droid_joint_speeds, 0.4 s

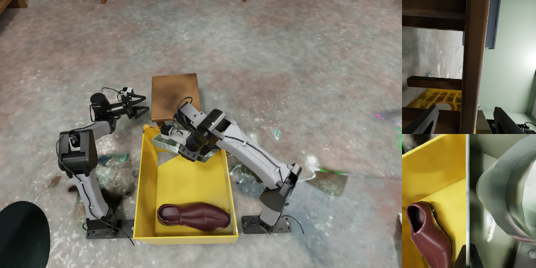R joints 51 102 115 -81 -12 -14, 223 6 277, 7 41 -91, 92 -38 -10, 4. L joints 5 126 80 49 79 -94, 503 194 213, 25 -97 0, 3 0 100, 67. Camera -84 -45 945, 50 -1 -87, -3 -100 0

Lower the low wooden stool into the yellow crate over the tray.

[0.05, -0.04, -0.27, 0.08, -0.02, -0.14, 1.00, 0.00, 0.01, -0.01, 0.05, -0.01, -0.05, 0.28]
